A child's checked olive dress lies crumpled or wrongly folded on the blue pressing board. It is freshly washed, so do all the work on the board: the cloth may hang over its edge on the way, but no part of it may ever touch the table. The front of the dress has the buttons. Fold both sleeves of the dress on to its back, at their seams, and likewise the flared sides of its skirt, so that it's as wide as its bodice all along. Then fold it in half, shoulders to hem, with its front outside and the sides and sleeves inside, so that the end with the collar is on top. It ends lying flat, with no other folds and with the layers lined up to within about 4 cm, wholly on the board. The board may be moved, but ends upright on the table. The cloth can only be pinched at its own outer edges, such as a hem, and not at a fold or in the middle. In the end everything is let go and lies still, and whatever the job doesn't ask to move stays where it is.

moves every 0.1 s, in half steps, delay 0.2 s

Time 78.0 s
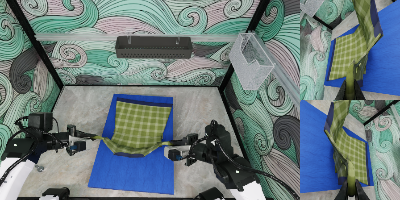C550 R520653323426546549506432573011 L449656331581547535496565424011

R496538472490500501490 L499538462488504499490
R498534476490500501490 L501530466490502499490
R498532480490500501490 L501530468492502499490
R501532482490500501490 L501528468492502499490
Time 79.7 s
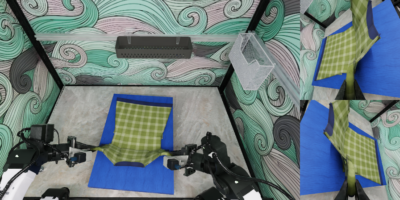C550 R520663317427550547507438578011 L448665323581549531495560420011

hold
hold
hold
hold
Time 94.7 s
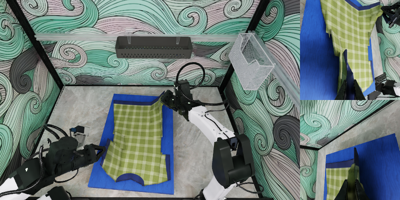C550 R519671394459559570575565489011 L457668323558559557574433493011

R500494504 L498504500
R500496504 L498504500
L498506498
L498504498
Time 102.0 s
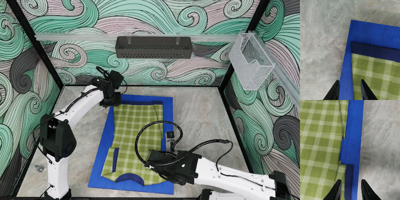C550 R523680323504577564600493502032 L453683395489590543599507511033

R502510478499504510500 L520500549511506487500
R502510478499502510500 L520502547509506487500
R505508486499504508500 L518500543509506487500
R507502491499504508500 L517496537509506489500
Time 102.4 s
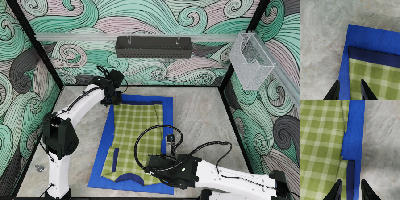C550 R523681320502577563600495502032 L454684398490589544599505511033

R508500495499504508500 L517494531509508489500
R506500496501504508500 L516494529509508489500
R506500496501502508500 L514494529509506489500
R506500496500502506500 L514494529509506491500
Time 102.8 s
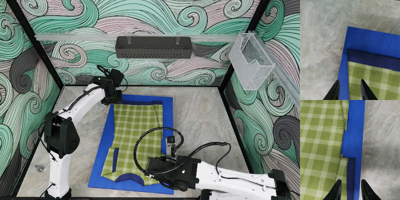C550 R523682319502578563600496502032 L454684399491590544599505511033

R504500498 L512494527509506491500
L512496521507504493500
L509496513506504496500
L504498506
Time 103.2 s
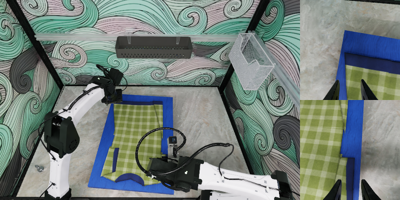C550 R523681318501577563600499501032 L455684402495589546600501509033

hold
hold
L498504496
L498504496
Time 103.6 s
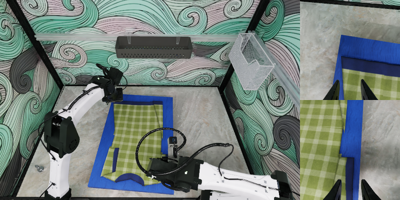C550 R524682318501577563600498500032 L456683403497588548600499508033

L498504496
L498504496
L498504496
L498504496
L498502496
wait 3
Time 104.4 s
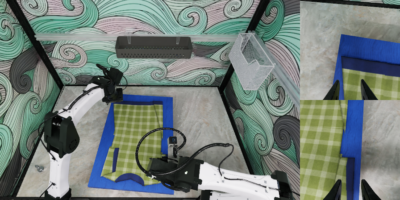C550 R523682318501577563600499500032 L456684403497588548600499508033

R500502494498508500500 L489502483500492502500
R499506488498516500500 L479504466500486500500
R501530488498516500500 L481520469502488500500
R504550496500514498500 L491516487510490497500
R506560502502510500500 L501512508516494495500
R502562506504506500500 L503518516516494495500
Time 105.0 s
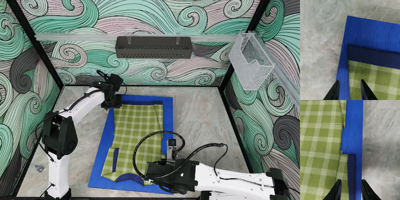C550 R523685316503578562600499497032 L453692397493591541599503511033

R495550506504504502500 L505512518516496495500
R491540509504502504500 L503522512512496497500
R491522509504502504500 L502520506506496500500
R495512506 L500520500
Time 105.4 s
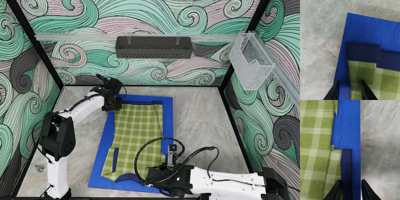C550 R525695316505579561600498494032 L453696398495588546599500512033

R500510502 L498520494
R504510502 L497520492496498502500
R506510500500502494467 L497520492494498504466
R506510500500502494467 L497520490494498504466
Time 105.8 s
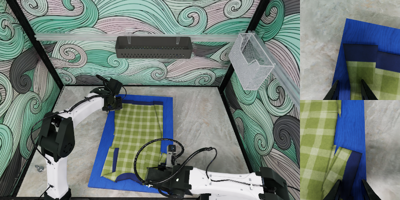C550 R523695317503578563600502494032 L454696400496587550599498512033

R510512499500502494487 L493520489492498505486
R508510495498500494489 L495522488492498503489
R507510493496500496489 L497520488492498503489
R505510492494500496489 L499520488492500503489
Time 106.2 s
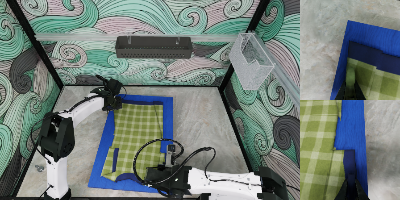C550 R522695318503576565600502493011 L453696400494586550599499513012

R501486492492500505490 L501494490505504494490
R500460494491500513490 L505468492519508484490
R494440495492500525490 L511448489524514472490
R484422501497500538490 L522428496527518462490
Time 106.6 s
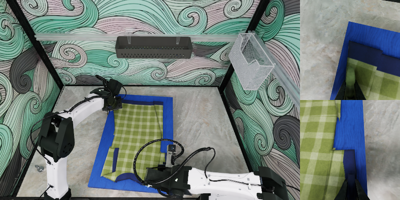C550 R523695317503577564600502493011 L453696400495585552599497514012

R475410508504502550490 L531412510528522454490
R471410512506502554490 L534396519534524447490
R467410513509502555490 L542380523536526443490
R459408515509504557490 L548364524539526439490
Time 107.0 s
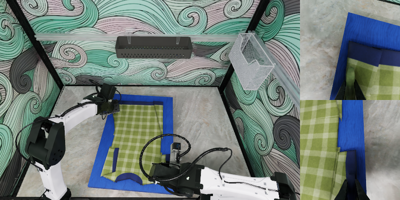C550 R523689315492580560598516491011 L453696395508583554598484510012

R461422515510502545490 L546366528538520451490
R455418518512504551490 L552356528538520449490
R451412518513504557490 L556352526538518445490
R457418520512506551490 L546362522536514453490
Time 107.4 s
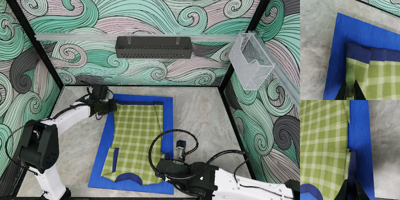C550 R520683315478578559594533491011 L456692395529578555593464503012

R455414520512506555490 L544356521536514449490
R451410520513508559490 L548350518536516443490
R459416519512506551490 L540358519536514453490
R471428518511506539490 L530368518535512465490
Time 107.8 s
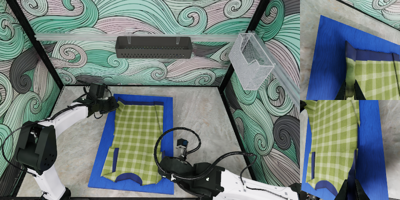C550 R516678315466572560587549490011 L461687395544571555585447499012

R481444518510506527490 L523376516534510475490
R485450515510506523490 L517382517535508481490
R485450515512506521490 L513386517535506483490
R487450515512504521490 L512386519535504485490
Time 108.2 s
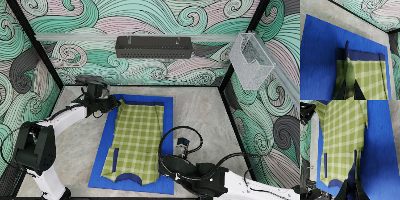C550 R513675315459568561581558489011 L464684395553565554578438497012

R489454515511504517490 L509396517533504487490
R495462512509504513490 L507420515525502490490
R497472510507504507490 L505450514518502495490
R500484506504502504490 L501478512508500497490
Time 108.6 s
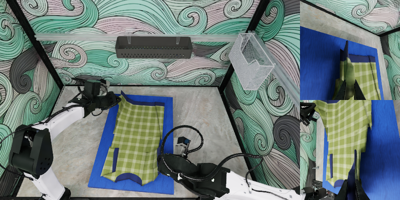C550 R511672316455564562577563490011 L465675396558556559575434490012

R502494504 L498494506
hold
hold
L500504502
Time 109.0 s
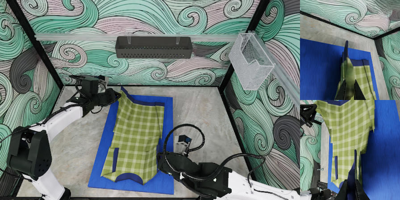C550 R511669317454561565574566490011 L465670398559552562573433486012

hold
L500506500
L500508500
L500510500
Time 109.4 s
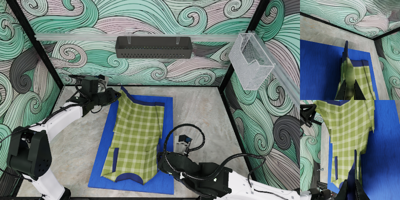C550 R511669318454561565574566490011 L465669398559551562573433485012

L500510500
L500508500
R498508500499500484490 L500514498499498518490
R498514498497500468490 L502522498503498532490
R496518500496500454490 L502526500504498546490
R498528498494500446490 L504536498504498554490
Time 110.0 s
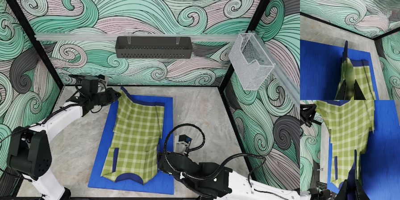C550 R511668318455562565576565490011 L465669398558552563574435485011

R506534496493500442490 L502546496503498558490
R513534493495500442490 L494550495503496562490
R516536495495500444490 L490558497503494562490
R518546495495500442490 L488564497503492562490
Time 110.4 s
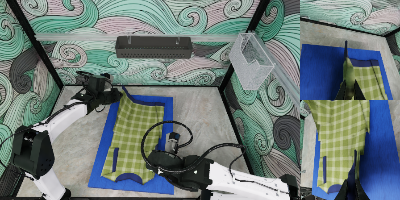C550 R508671319472573563589544489011 L467670398546560565586453483011

R518554495495500440490 L486568497503490562490
R517554493495498440490 L486570499503490564490
R514544495497500442490 L488558499505492564490
R512534495497500444490 L492546499507492564490
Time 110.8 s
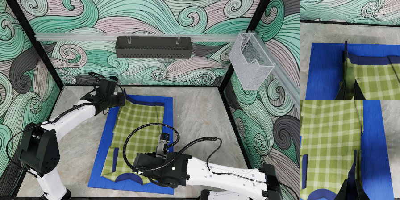C550 R508678319492580560598518489011 L468678398528569567596478483011

R508524497497500442490 L492534497509494561490
R508520495497502442490 L494528496509496561490
R510518495497502440490 L494528496507496564490
R513518493497502440490 L494528496507496566490
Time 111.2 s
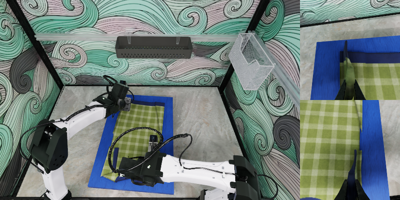C550 R505683319512581558599493490011 L470684398508570570599504484011

R517516493498502448490 L494530495505496566490
R519518490498504456490 L491530491505496566490
R517520489499504464490 L489528493505496566490
R511524489498504470490 L489526491505498566490
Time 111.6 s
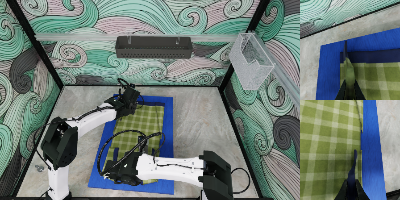C550 R503686320529576558595470491011 L472687398491567574594531484011

R511522487498504478523 L485518491504496552523
R513520487497506484523 L483512491501496536524
R515516485497506488518 L481508493500496524519
R515512485495504490500 L483506493499496518500
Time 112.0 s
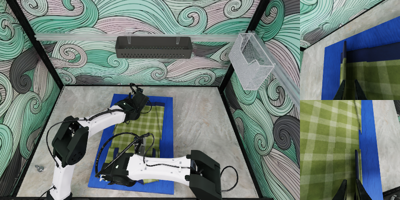C550 R502687320537572558592461490024 L473690398476561576584552485024

R515510485495504490500 L485510493499498514500
R515510485495504488500 L487512493497498514500
R515508487497502488500 L491512493497498510500
R511476491502502504500 L495484492496498502500
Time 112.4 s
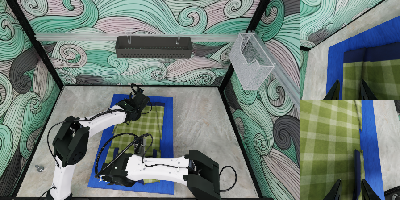C550 R502688320538573558591461489033 L472689398473558577582556486033

R506440496510500523500 L504450494495500490500
R500412500515500537500 L508416495497500482500
R496392502518498547500 L511400493496502474500
R496400502514494543500 L506412477490508475500
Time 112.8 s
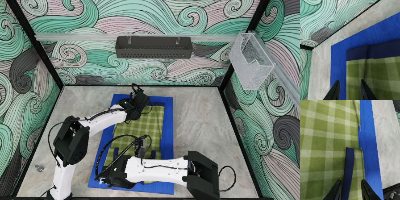C550 R503686318537573558592462488033 L471687397470559575580559485033

R496418502509488533500 L501422462486514477500
R498446498500480520500 L495438440479522484500
R494464495491472511500 L494448430477530486500
R491482489480466506500 L494464420471538492500
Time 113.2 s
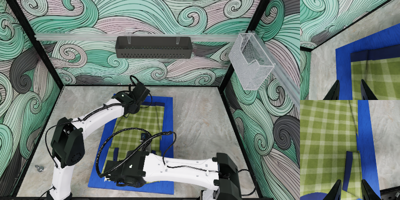C550 R503673317521577561598482489033 L473677395477564573583553480033

R491492485474462502500 L491482410468544497500
R493496485470460498500 L493492408466546501500
R495498484470460498500 L494498406464548501500
R495500482470458498500 L494496406466548499500
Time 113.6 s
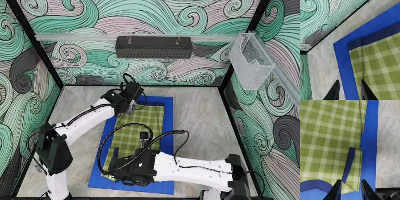C550 R502671315512582556598482505033 L471671385488572568579548462033

R492498481472456502500 L494494404466550499500
R492498481474452506500 L494494400468550497500
R493498483479450508500 L494496400469550492500
R493500483483446511500 L492500398471552490500
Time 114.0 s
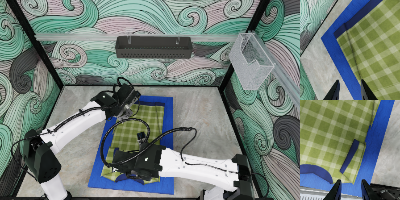C550 R503672312507590544595481525033 L469671373499582557566543439033

R489498483485444515500 L494500400473552488500
R487498483486442519500 L494498402473552486500
R483494483488442521500 L496498402475552484500
R481494484488442523500 L496500400472552482500
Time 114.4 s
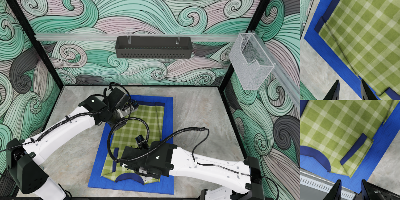C550 R504674309498594533587485547033 L466671360510589545550534421033

R478494482490440523500 L496500396472552482500
R478494482490440523500 L498498396472552482500
R478494482490440525500 L497498394472552482500
R476496482494440527500 L497502394474550480500
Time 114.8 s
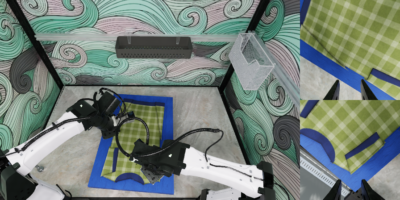C550 R505675306486596523573495568033 L464672347522593531531523408033

R476496482496440528500 L495504394474550478500
R476496482503440532500 L496508396476548476500
R475496484507442536500 L498510398480546472500
R475498486511442539500 L500512400481542469500
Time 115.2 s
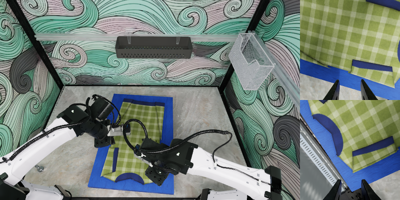C550 R505677303476596512555504584033 L462673335531594515511512401033

R473498486515442541500 L502512402481542467500
R469496488516442543500 L507508407483540463500
R469494488518442543500 L507510407483540463500
R467492491518446543500 L507508411483538463500
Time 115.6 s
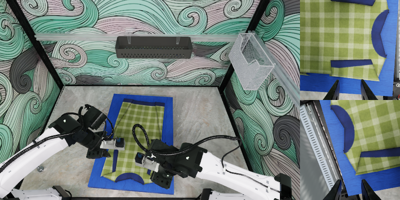C550 R506680300464593505532508594033 L460677322539592501492505400033

R469490492517450541500 L510502421485534465500
R469486492515456539500 L511496433487530467500
R470480498513468533500 L512492449490522473500
R472480498512472529500 L510492455490518475500
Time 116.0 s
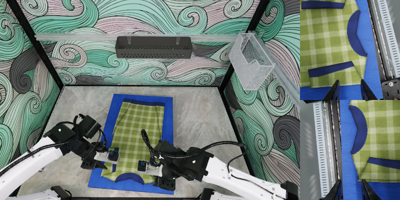C550 R506683297453588498510507599033 L458681312547588489477501403033

R474480498512476527500 L511492457488516477500
R478484500510476525500 L508494455488514477500
R480484500510478525500 L509492457488512477500
R480484502510480525500 L507492459488512479500
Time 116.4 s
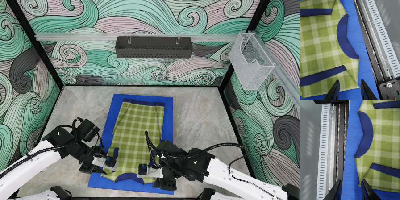C550 R505683296448585495499506600033 L458682308550585484469501405033

R480486500510480525500 L507490461488512479500
R480484500510482525500 L507492461488512479500
R480482502510484523500 L507490463488508481500
R480480502510488521500 L508488469489506483500
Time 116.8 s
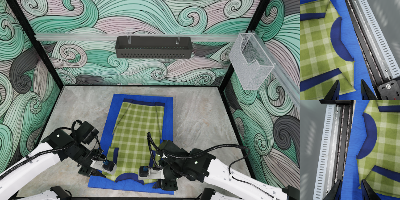C550 R504684296445583492492505600033 L458683305552583480464501407033

R480480504508490519500 L508486473489504485500
R482480503507492517500 L508488475489504485500
R482480503507492517500 L508488477489502485500
R486484505507494515500 L508488477489502485500
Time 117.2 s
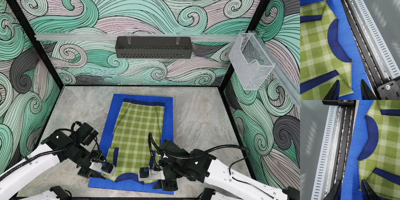C550 R504684295444582491489503599033 L458684304553582479462501408033

R490488505505496510500 L508488479491502487500
R494494502 L509488485493502491500
R496498500 L505492490493502493500
L504496494
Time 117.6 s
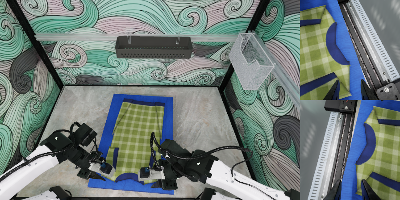C550 R502682296438578491486500599033 L459683302557579477461501408033

L502498496
hold
hold
hold
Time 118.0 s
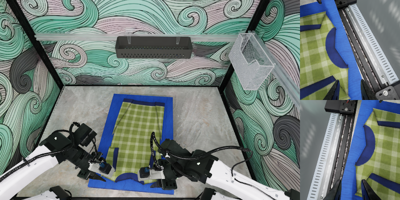C550 R502682296438578492485499599033 L459682301559577475461500408033

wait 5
R502502520500498500500 L495504516
R501502538 L492508531
R501524534 L494530529
R497536514500492504500 L499540516
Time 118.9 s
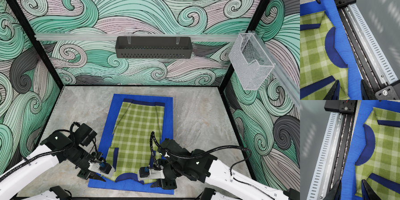C550 R502683297439579491486500599033 L459683302558577474461498408033

R496536496502490506500 L502536506506502496500
R496540494500492504500 L505534508508502495500
R494534496502494504500 L507528511508500495500
R494530498502496506500 L507526511508500495500
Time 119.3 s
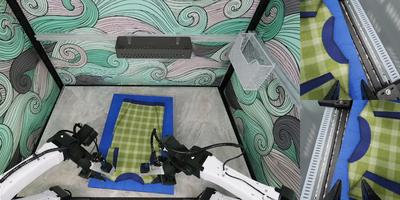C550 R503688301440579491486501599033 L457689303557577472461495408033

R494528498502496504500 L507522511508500495500
R494518498 L507514511506500496500
R494514498 L507514509506500496500
R496518498 L505514510
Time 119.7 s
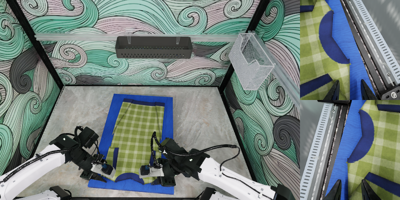C550 R503693301439579491486501599033 L458693303557577473461497408033

R500524496 L505518508
R500526496 L503520508
R500520496 L498520506
R502520494 L494520504
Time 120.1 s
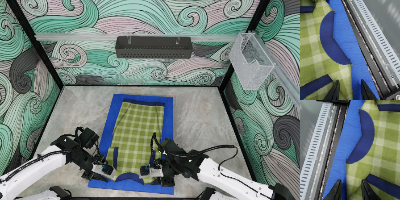C550 R502694301438578492486499599033 L459695304560576474460499408033

R505518494 L490520503501498508500
R505518494498498496467 L490518503501498510466
R507518491498498496467 L488518501499498510466
R509520491498498496487 L488518501499498510486
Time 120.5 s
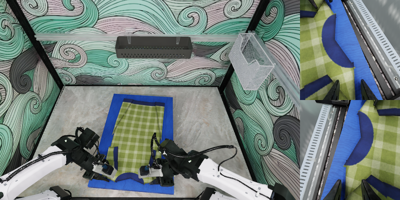C550 R501694302437577492485498599023 L460695304562574474460501408024

R509518493498498494489 L488518501501498510489
R509518493498498494489 L488518501501498510489
R509516493496500494489 L490516501501498508489
R509516493496500494490 L490514501501498508490
